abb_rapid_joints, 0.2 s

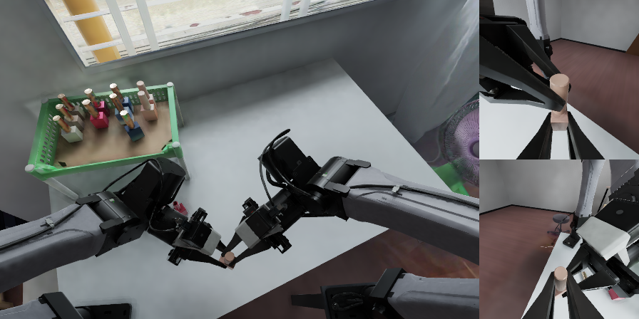R joints 41 83 48 -33 -73 -71, 93 -5 176, -56 79 -25, 81 58 5, 17. L joints -43 82 37 -10 68 53, 97 11 130, -48 -82 -32, -86 50 1, 20. Camera 32 -2 622, 48 -6 -87, -7 -100 3
T_ROB_R: MoveAbsJ [41.3,83.4,48.4,-32.8,-73.3,-70.6], vmax, fine, tool0;
T_ROB_R: g_MoveTo 16.5;
T_ROB_L: MoveAbsJ [-43.0,82.3,36.8,-9.8,68.3,53.3], vmax, fine, tool0;
T_ROB_L: g_MoveTo 20.4;

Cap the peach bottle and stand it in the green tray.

T_ROB_R: MoveAbsJ [43.1,70.6,35.3,-5.9,-63.3,-41.4], vmax, fine, tool0;
T_ROB_R: g_MoveTo 0.0;
T_ROB_L: MoveAbsJ [-45.1,70.7,25.6,13.4,60.2,28.6], vmax, fine, tool0;
T_ROB_L: g_MoveTo 0.0;
